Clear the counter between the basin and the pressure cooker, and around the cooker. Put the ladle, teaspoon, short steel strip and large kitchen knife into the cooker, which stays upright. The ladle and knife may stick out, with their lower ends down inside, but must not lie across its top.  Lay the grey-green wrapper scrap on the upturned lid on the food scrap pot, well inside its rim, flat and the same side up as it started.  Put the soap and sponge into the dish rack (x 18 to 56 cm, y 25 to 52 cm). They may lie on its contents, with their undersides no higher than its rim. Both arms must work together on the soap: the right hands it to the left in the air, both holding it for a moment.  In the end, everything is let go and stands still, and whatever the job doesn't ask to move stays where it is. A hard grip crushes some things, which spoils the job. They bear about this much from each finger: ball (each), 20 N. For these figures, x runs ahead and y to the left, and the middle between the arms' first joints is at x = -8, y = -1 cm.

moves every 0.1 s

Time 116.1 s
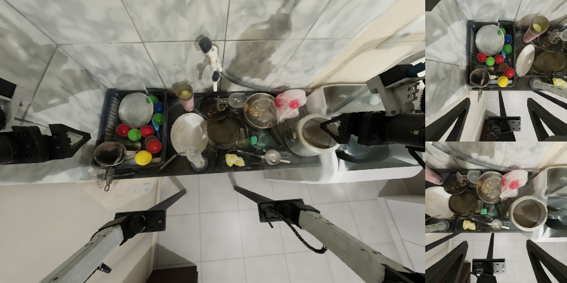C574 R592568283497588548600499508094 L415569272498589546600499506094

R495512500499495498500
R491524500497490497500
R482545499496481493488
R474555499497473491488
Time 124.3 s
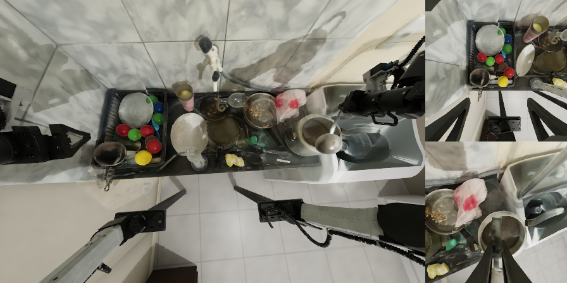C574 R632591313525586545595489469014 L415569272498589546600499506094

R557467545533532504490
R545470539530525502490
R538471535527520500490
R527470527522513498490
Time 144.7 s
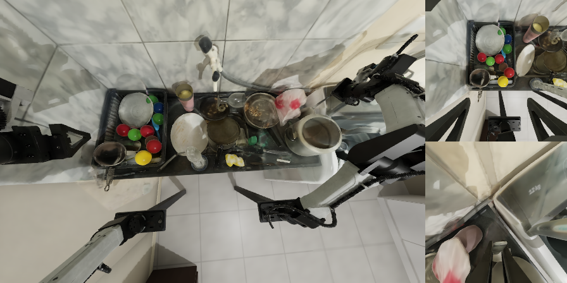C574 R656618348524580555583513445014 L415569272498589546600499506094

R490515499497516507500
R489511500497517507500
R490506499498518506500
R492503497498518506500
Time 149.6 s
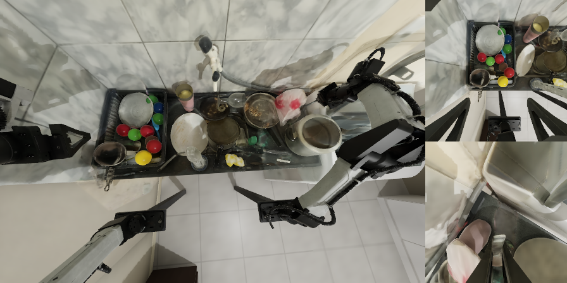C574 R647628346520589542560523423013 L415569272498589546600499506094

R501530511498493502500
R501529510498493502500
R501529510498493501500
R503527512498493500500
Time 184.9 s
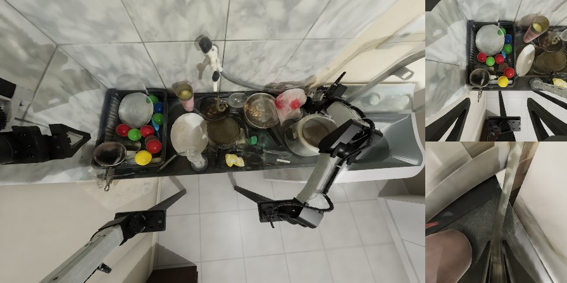C574 R649663360500583556590525464018 L415570272498589546600499506094

R500498499500496500490
R500494498501494499490
R500491497502491499490
R500486496502490499490
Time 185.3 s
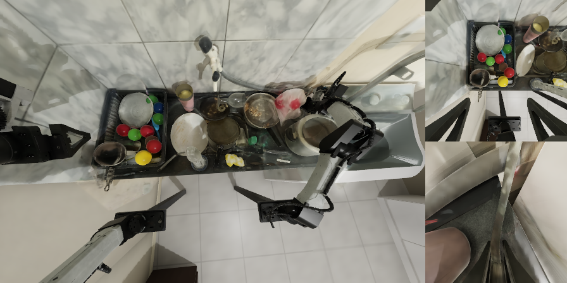C574 R649662359500583556592522468018 L415570272498589546600499506094

R500482496503489500490
R499478495504489500490
R498474494504489500490
R496469494503490499490
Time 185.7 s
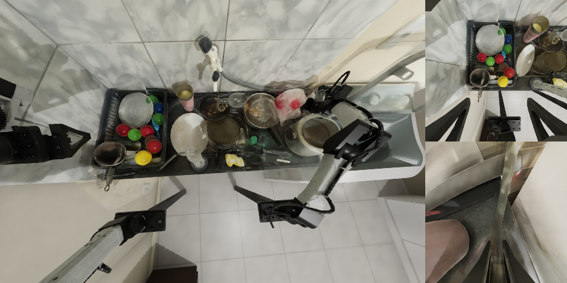C574 R651659357498582557595519477018 L415570272498589546600499506094

R496464496503491498490
R495462495502494496490
R495463493501497496490
R498464492499500494490
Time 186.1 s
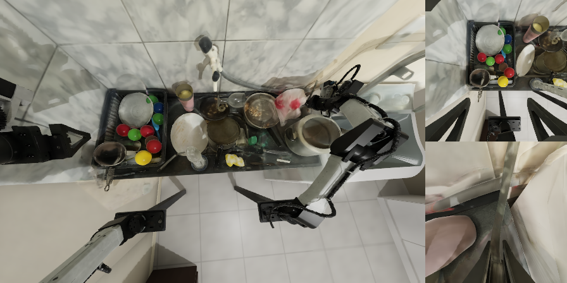C574 R651649356499581559597514482018 L415570272498589546600499506094

R502464494499503491490
R508463495499507489490
R508462496500509489490
R509459501502509488490
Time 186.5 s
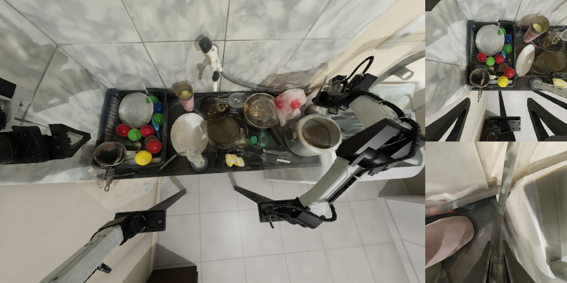C574 R654638353511581558597503477018 L415570272498589546600499506094

R509457503504510489490
R509455505507509491490
R508455505510507493490
R504455503511505496490
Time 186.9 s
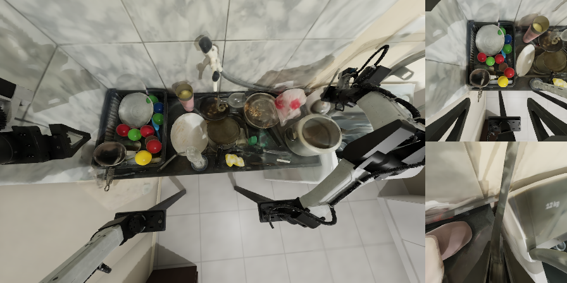C574 R656627353522577561596495473018 L415570272498589546600499506094

R500455503512504498490
R496453502508505501490
R493450501505506503490
R484450492500503505490
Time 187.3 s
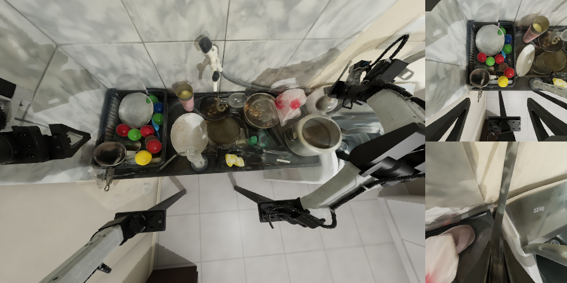C574 R656617353524573564595495470018 L415570272498589546600499506094

R475449482495500506490
R458456466491491505490
R446464455488483504490
R435481444485474503490
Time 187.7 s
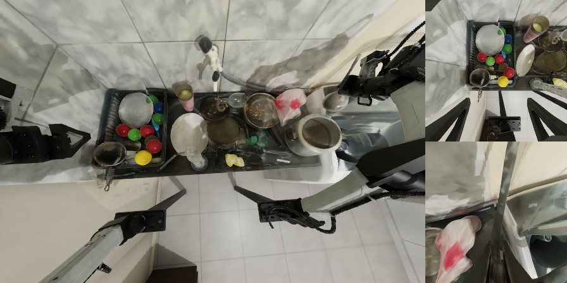C574 R647602343520577561597493477018 L415570272498589546600499506094

R427499440483466503490
R422515439483462503490
R421522440483459503490
R422522441485458503490
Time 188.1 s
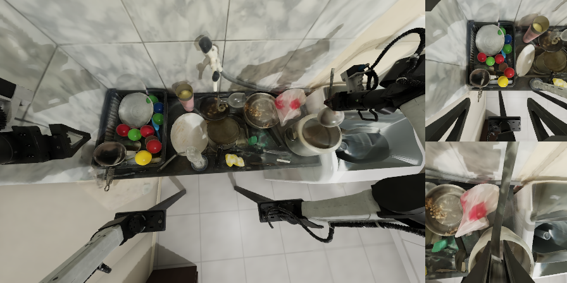C574 R627605323502586551599491511018 L415570272498589546600499506094

R424518443488458502490
R425519441489458502490
R425520440489457502490
R426523440489457503490
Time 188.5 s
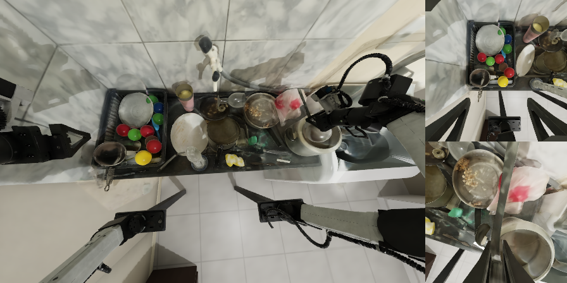C574 R607610306487591540586490551018 L415570272498589546600499506094

R427526439488457503490
R429530438488457504490
R431532437488456504490
R436538439488456505490
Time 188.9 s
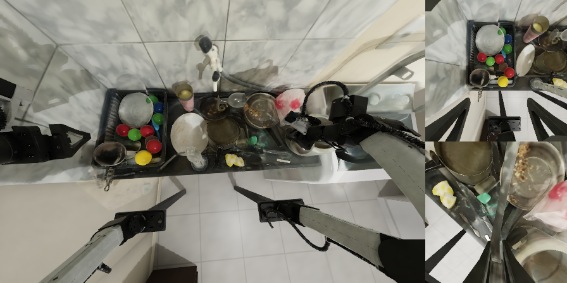C574 R588620289477594524556493583018 L415570272498589546600499506094

R441543442487456505490
R453550453488459505490
R463554464490462506490
R477556480493472506490
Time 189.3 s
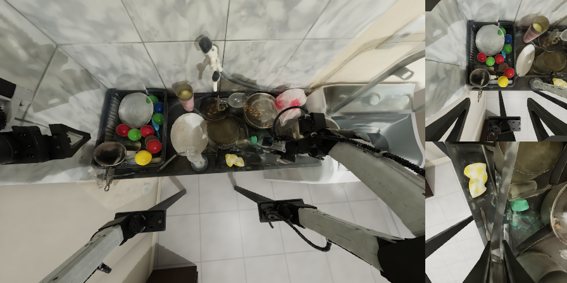C574 R575635276472596504518501598018 L415570272498589546600499506094

R486559488493479506490
R492551494495487506490
R494544497496493506490
R496538497495497506490
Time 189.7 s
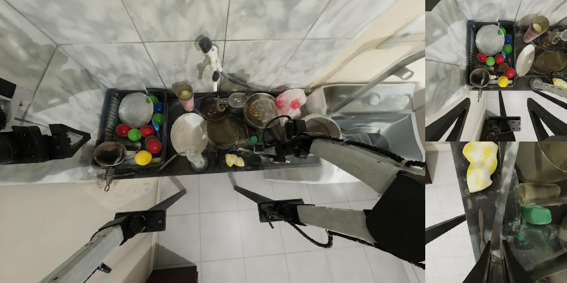C574 R575650276471596500503501600018 L415570272498589546600499506094

R497536495494499506490
R496526492493500506490
R495517489493501506490
R493509487492501506490
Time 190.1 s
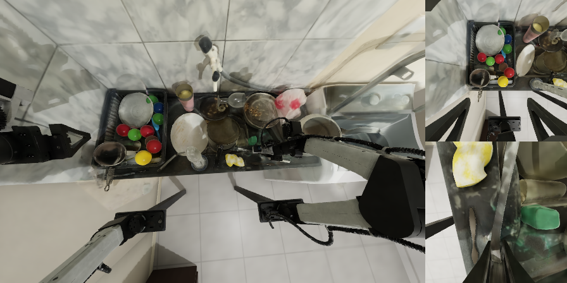C574 R576656278471596502501498600018 L415570272498589546600499506094

R492508485491501506490
R492508483490501506490
R492508482489502506490
R494506483490502505490
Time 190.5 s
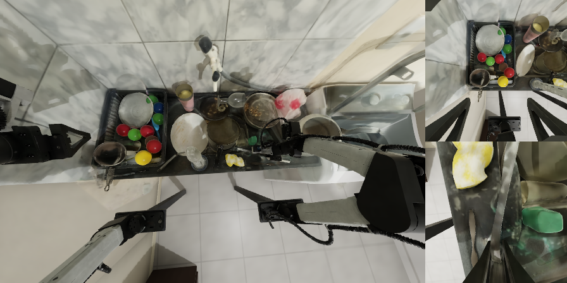C574 R575657278469595500501500600018 L415570272498589546600499506094

R495503486492501504490
R497500489494501502490
R498500492495501501490
R499500495497501500490
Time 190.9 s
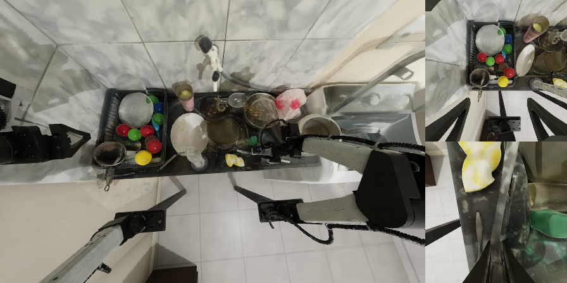C574 R574658275466594495502505600018 L415570272498589546600499506094

R500500498
hold
hold
hold
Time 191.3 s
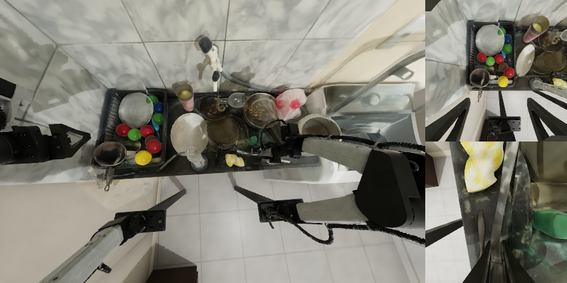C574 R574658274466594494502507600018 L415570272498589546600499506094

R501499502
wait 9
R501505502
R501510503501502500490
R501515504501503500490
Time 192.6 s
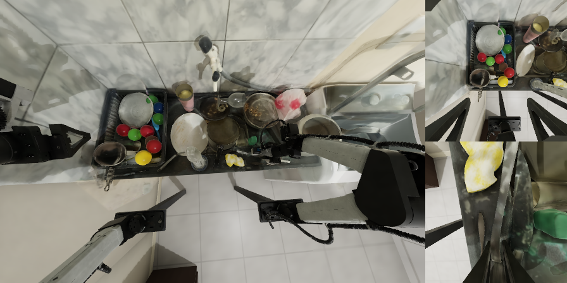C574 R574658274466594494503508600018 L415570272498589546600499506094

R501519505501504500490
R501516505502504500490
R501511505502503500490
R501507503503502500490
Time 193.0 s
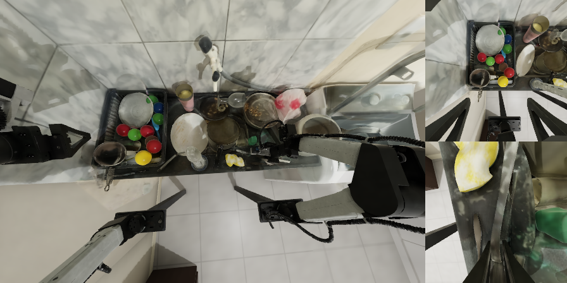C574 R574661275466594494506508600018 L415570272498589546600499506094

R500506501
R500506500502501500527
R500506499501501500527
R500505498501500500521
